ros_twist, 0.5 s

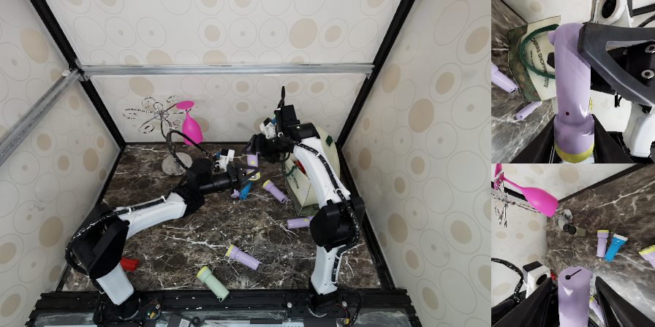R 423 -93 280, 30 67 -68, 11 -73 -67, 62. L 342 -98 270, 33 -94 -6, -16 -12 98, 44. Camera -120 -59 878, 64 -2 -77, -1 -100 1

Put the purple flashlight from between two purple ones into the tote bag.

right_twist: {linear: {x: 0.000, y: 0.000, z: 0.000}, angular: {x: -0.01, y: 0.00, z: 0.00}}
right_gripper: {position: 0.020}
left_twist: {linear: {x: 0.001, y: 0.002, z: 0.000}, angular: {x: 0.00, y: 0.00, z: 0.00}}
left_gripper: {position: 0.030}
